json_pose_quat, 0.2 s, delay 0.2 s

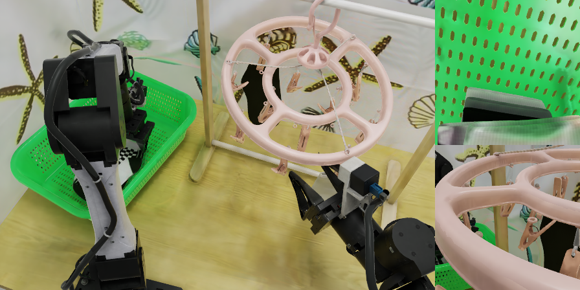R 195 -45 241, 67 72 18, 73 -68 2, 56. L 310 355 54, -1 0 -100, -4 -100 0, 88. Camera -222 12 780, 62 14 -77, 24 -97 1
{"right": {"position": [0.195, -0.045, 0.241], "rotation": [0.299, -0.585, -0.263, -0.707], "gripper": 0.056}, "left": {"position": [0.310, 0.355, 0.054], "rotation": [0.002, -1.000, 0.018, 0.007], "gripper": 0.088}}

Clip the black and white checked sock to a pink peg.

{"right": {"position": [0.189, -0.011, 0.233], "rotation": [0.376, -0.570, -0.331, -0.651]}, "left": {"position": [0.307, 0.354, 0.050], "rotation": [0.004, -1.000, 0.018, 0.012], "gripper": 0.089}}
